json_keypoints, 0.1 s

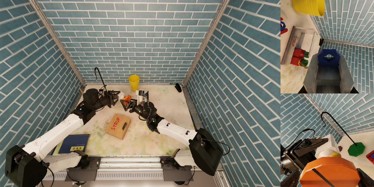R 314 26 285, 61 79 2, 57 -43 -70, 96. L 360 83 286, 69 -67 -28, 23 -16 96, 46. Camera -58 -60 801, 64 -1 -77, -1 -100 1
{"right": {"points": [240.6, -69.2, 283.3, 281.1, 50.3, 325.8, 347.4, 0.7, 245.1]}, "left": {"points": [277.2, 163.5, 320.2, 367.5, 77.9, 318.1, 352.1, 88.6, 254.7]}}

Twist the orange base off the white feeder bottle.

{"right": {"points": [240.5, -69.5, 283.4, 281.8, 49.3, 325.3, 346.6, 1.0, 246.6]}, "left": {"points": [277.2, 163.5, 320.2, 366.2, 78.8, 312.8, 353.3, 87.8, 259.8]}}
